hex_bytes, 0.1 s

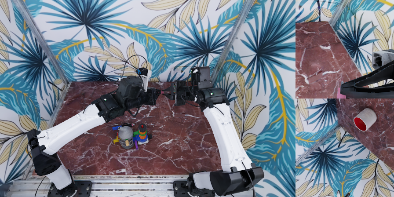R 83 512 442, -68 53 50, 1 69 -72, 13. L 53 502 433, 71 36 61, 69 -53 -49, 7. Camera 883, 1 78 62, 100 -1 0

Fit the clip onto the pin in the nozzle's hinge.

800800800800800800B887FA7FA804800800800FFF
